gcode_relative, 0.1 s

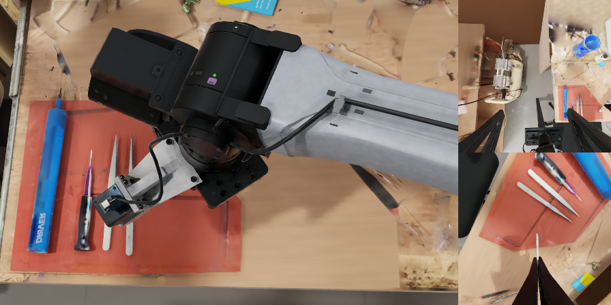R 185 82 69, 5 19 -98, 82 56 15, 4. L 273 442 306, 48 0 -88, -1 -100 0, 95. Camera 0 8 702, 30 7 -95, 2 -100 -7

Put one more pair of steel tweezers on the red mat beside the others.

T1 G91 G1 X-5.8 Y10.5 Z-0.6 A0.5 B-1.7 C9.1 S0.3
